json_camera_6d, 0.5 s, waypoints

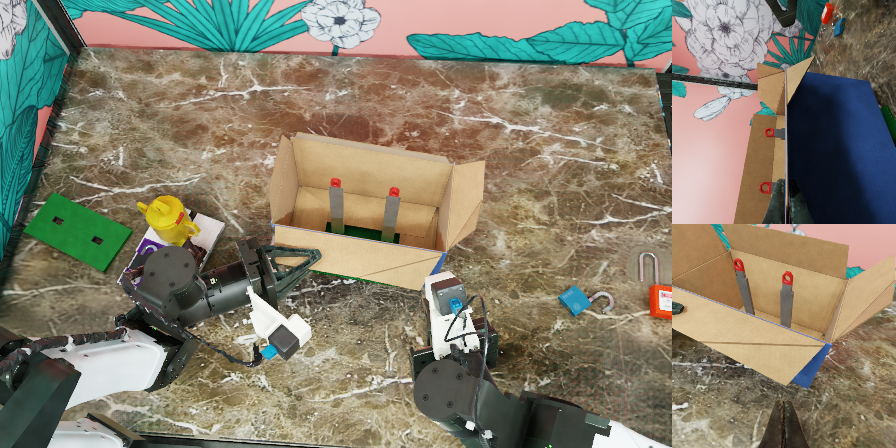R 118 104 719, -21 -61 77, 97 -23 8, 0. L -33 45 761, 92 -32 22, 0 57 82, 3. Camera 873, -2 -42 -91
{"right": {"position": [0.118, 0.104, 0.719], "rotation": [-0.128, -0.760, -0.637, 0.969, -0.233, 0.083], "gripper": 0.000}, "left": {"position": [-0.033, 0.045, 0.761], "rotation": [0.388, 0.757, -0.526, 0.001, 0.571, 0.821], "gripper": 0.003}}

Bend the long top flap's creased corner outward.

{"right": {"position": [0.095, 0.081, 0.753], "rotation": [-0.098, -0.765, -0.636, 0.964, -0.233, 0.131], "gripper": 0.000}, "left": {"position": [-0.033, 0.047, 0.768], "rotation": [0.393, 0.754, -0.526, -0.018, 0.578, 0.816], "gripper": 0.000}}
